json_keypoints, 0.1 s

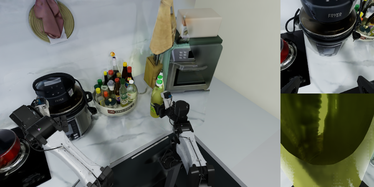R 254 -252 211, 98 18 -9, 18 -98 -1, 59. L 218 283 345, 73 -13 -67, -16 -99 1, 95. Camera -370 167 973, 65 -32 -68, -44 -90 0
{"right": {"points": [136.4, -272.9, 222.7, 246.9, -212.7, 211.7, 261.0, -290.3, 211.1]}, "left": {"points": [130.3, 298.3, 425.2, 209.0, 226.7, 345.4, 227.2, 339.9, 344.0]}}

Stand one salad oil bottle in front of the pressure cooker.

{"right": {"points": [141.1, -249.9, 209.1, 253.0, -206.4, 190.9, 260.7, -243.5, 188.7]}, "left": {"points": [113.8, 300.0, 415.6, 195.5, 218.5, 349.4, 224.8, 329.3, 348.5]}}
